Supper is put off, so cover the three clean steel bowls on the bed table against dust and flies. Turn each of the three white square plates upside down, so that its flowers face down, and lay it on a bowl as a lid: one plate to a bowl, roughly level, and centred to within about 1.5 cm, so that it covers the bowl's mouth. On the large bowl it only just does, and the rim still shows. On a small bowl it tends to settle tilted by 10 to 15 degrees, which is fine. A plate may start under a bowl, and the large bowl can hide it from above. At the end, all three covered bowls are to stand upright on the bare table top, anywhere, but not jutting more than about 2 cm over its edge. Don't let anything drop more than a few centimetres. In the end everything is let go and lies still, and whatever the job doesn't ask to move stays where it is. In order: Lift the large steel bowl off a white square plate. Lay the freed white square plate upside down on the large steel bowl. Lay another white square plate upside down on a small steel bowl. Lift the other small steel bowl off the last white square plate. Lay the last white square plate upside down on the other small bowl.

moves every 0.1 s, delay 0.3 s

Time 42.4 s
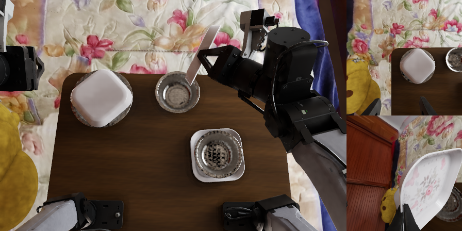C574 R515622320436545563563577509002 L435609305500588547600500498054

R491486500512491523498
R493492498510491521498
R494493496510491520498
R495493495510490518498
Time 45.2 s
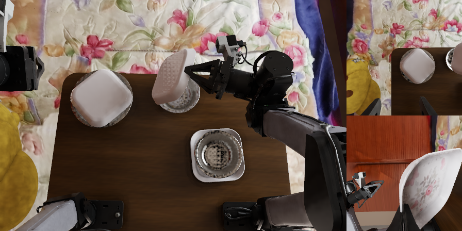C574 R507639319404503528502600497002 L435609305500588547600500498054

hold
R499507500
R499514500501500500498
R499519500
R500524500
R500524498
R500521496
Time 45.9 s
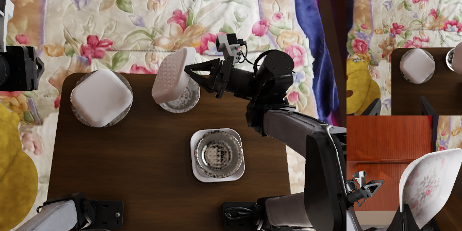C574 R507639319404503527502600498002 L435609305500588547600500498054

R500518495
R500517495
R501515495
R501515494
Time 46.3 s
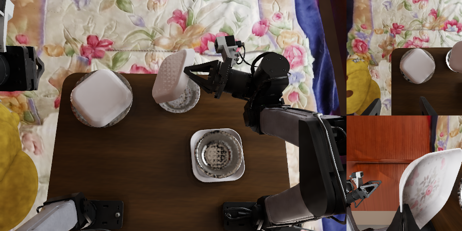C574 R507643321404502528502600499002 L435609305500588547600500498054

R501514494
R500514494
R500514494
R500514494
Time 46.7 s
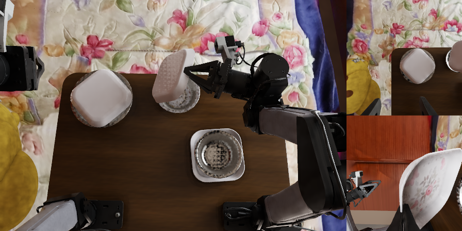C574 R507643321404502528502600501002 L435609305500588547600500498054

R500512495497500500514
R500506498499500500511
R500501499500500500508
hold
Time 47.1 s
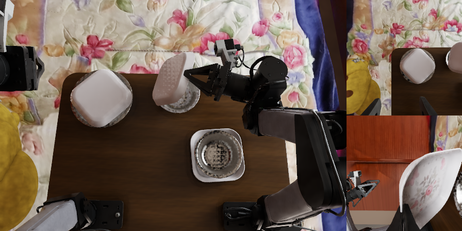C574 R507646320404503528502600499003 L435609305500588547600500498054

hold
hold
R501506499498500498506
R503511498497500495506
